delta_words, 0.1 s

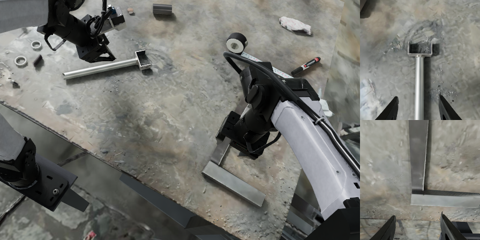R 219 611 205, -6 100 -6, 88 3 -47, 56. L -106 628 473, 57 79 21, 36 -2 -93, 51. Camera 716, 14 91 40, 99 -15 0

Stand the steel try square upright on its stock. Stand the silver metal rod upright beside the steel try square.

R left 10 down 15 near 2 tipnear 2 cw 2 tipright 1 open 1 L right 1 up 1 away 1 cw 1 tipright 2 close 1
